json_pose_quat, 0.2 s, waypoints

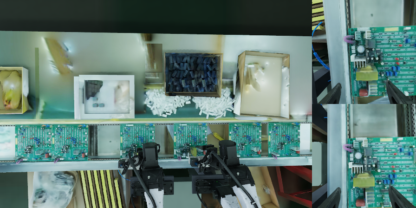R 180 -57 67, 1 47 -88, 100 -2 -1, 71. L 175 226 66, -2 32 -95, 100 -2 -2, 67. Camera 444 189 896, -2 -5 -100, -1 -100 5
{"right": {"position": [0.180, -0.057, 0.067], "rotation": [0.173, -0.695, -0.676, -0.173], "gripper": 0.071}, "left": {"position": [0.175, 0.226, 0.066], "rotation": [0.122, -0.706, -0.689, -0.108], "gripper": 0.067}}

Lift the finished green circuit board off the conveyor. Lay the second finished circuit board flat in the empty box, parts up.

{"right": {"position": [0.179, -0.054, 0.067], "rotation": [0.181, -0.693, -0.674, -0.178], "gripper": 0.070}, "left": {"position": [0.175, 0.230, 0.067], "rotation": [0.127, -0.704, -0.689, -0.113]}}
